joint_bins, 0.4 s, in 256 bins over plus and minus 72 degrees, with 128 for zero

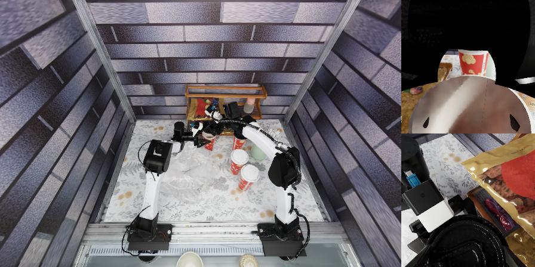R joints 28 119 112 -34 -20 -18, 484 13 231, 47 63 -62, 81 -59 1, 71. L joints -14 138 87 47 74 3, 484 20 135, 4 -100 -3, -100 -4 1, 80. Camera -125 69 899, 64 0 -77, 0 -100 0

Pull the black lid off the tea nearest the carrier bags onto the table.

128 128 128 128 127 127 186 128 128 128 128 128 128 207
